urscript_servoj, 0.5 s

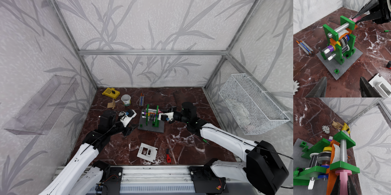R joints 29 78 42 13 -27 -63, 320 -41 206, 51 79 -34, 66 -10 74, 11. L joints -19 51 38 -22 28 18, 243 131 211, 52 -69 -51, -80 -60 -1, 54. Camera -51 61 800, 64 -1 -77, -1 -100 0
servoj([0.5124, 1.3681, 0.7406, 0.2251, -0.4631, -1.0953]) # right
rq_move(225) # right
servoj([-0.3386, 0.8835, 0.6617, -0.3816, 0.4951, 0.3133]) # left
rq_move(108) # left

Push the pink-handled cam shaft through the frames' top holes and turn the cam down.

servoj([0.4589, 1.4345, 0.9104, -0.0655, -0.6191, -0.9072]) # right
rq_move(255) # right
rq_move(106) # left
